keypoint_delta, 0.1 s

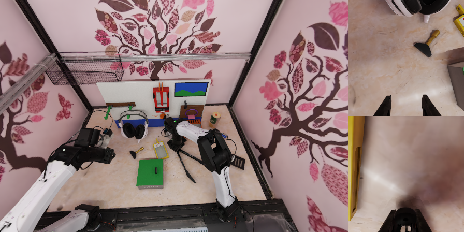R 24 792 424, -1 100 1, 78 0 63, 24. L -314 646 314, 9 89 45, 98 1 -21, 38. Camera 817, 1 75 66, 100 -1 0

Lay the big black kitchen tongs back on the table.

R500501499523501513485500482 L501499500506500501497500503
